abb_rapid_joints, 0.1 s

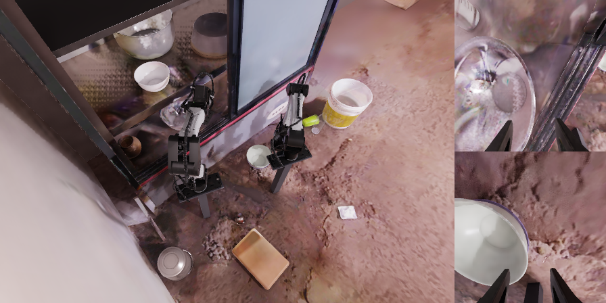R joints -29 169 50 29 -10 -9, 203 -308 127, 9 15 -99, -33 -93 -17, 45. L joints -25 69 48 -36 -8 23, 288 123 576, 55 -10 -83, -61 -72 -32, 47. Camera -445 258 1488, 48 -18 -86, -35 -94 0
T_ROB_R: MoveAbsJ [-28.5,168.9,50.3,28.9,-9.9,-8.7], vmax, fine, tool0;
T_ROB_R: g_MoveTo 45.3;
T_ROB_L: MoveAbsJ [-24.6,68.6,48.5,-36.5,-8.0,23.1], vmax, fine, tool0;
T_ROB_L: g_MoveTo 46.5;

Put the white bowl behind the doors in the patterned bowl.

T_ROB_R: MoveAbsJ [-28.2,170.0,50.4,27.6,-11.6,-8.4], vmax, fine, tool0;
T_ROB_R: g_MoveTo 44.3;
T_ROB_L: g_MoveTo 46.3;
